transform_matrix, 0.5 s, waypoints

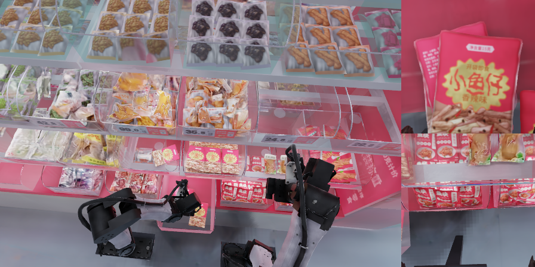R 187 -297 396, 48 -2 -88, -2 -100 1, 92. L 205 57 62, 48 -2 -88, -8 -100 -2, 91. Camera -89 -35 1065, 57 3 -82, 9 -100 2
right matrix: 0.877 -0.016 0.481 0.187 -0.009 -1.000 -0.016 -0.297 0.481 0.010 -0.877 0.396; gripper: 0.092
left matrix: 0.872 -0.080 0.483 0.205 -0.082 -0.996 -0.018 0.057 0.483 -0.024 -0.875 0.062; gripper: 0.091

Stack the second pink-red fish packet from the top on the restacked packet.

right matrix: 0.876 -0.016 0.481 0.187 -0.009 -1.000 -0.016 -0.297 0.482 0.010 -0.876 0.396
left matrix: 0.880 -0.118 0.460 0.218 -0.112 -0.993 -0.041 0.055 0.462 -0.015 -0.887 0.038
